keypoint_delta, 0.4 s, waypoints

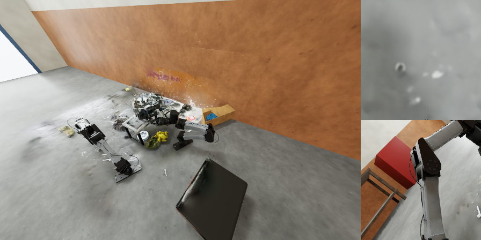R -222 591 588, -97 -12 -23, -24 77 59, 40. L -845 851 624, -22 97 8, 8 -6 99, 8. Camera 903, 0 69 72, 100 0 0

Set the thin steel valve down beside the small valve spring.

R500498501502497495500505500 L494523497504504478505500493
